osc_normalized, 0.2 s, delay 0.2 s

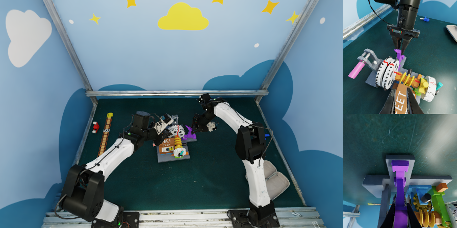R 427 -66 86, -5 48 -88, -99 -13 -1, 17. L 350 73 190, 42 -73 -54, -87 -49 -2, 16. Camera -112 78 906, 63 -3 -78, -2 -100 2

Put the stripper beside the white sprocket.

[-0.002, 0.005, 0.001, -0.004, -0.001, 0.000, 1.00, 0.000, 0.000, 0.000, 0.000, 0.000, 0.000, 0.66]
